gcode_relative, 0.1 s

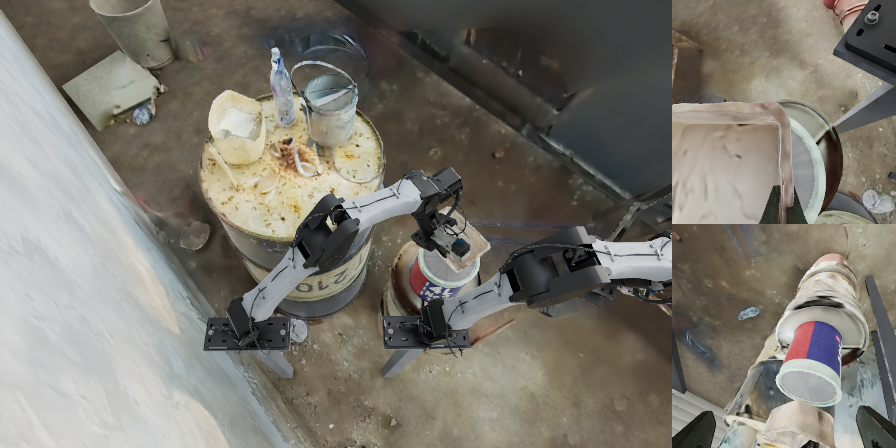R 112 -554 1010, 39 14 -91, -87 39 -31, 92. L 185 -279 940, -43 -46 -78, -59 79 -15, 6. Camera -195 -5 1842, 46 0 -89, -1 -100 -1

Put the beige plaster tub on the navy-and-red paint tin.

T2 G91 G1 X-0.5 Y1.0 Z-5.2 A0.1 B0.3 C-0.1 S0.0
